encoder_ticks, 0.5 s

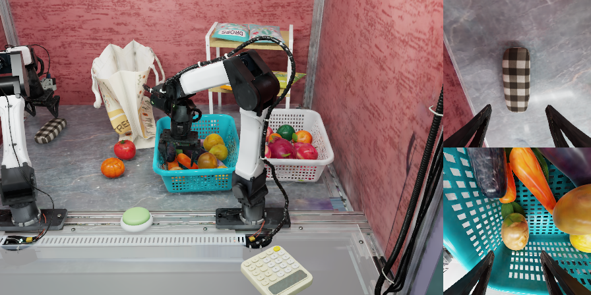R joints 49 86 61 -62 -6 49, 164 -95 95, -3 10 -99, 1 -100 -10, 74. L joints 15 132 120 -67 6 24, 484 411 95, 21 -5 -98, -18 -98 1, 85. Camera -861 -207 761, 86 -1 -52, -1 -100 0
2609,3028,2744,1348,1983,2604,74,2222,3545,3414,1288,2111,2325,85

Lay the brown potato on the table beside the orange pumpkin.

2601,3065,2617,1533,1975,2554,73,2222,3545,3414,1288,2111,2325,84
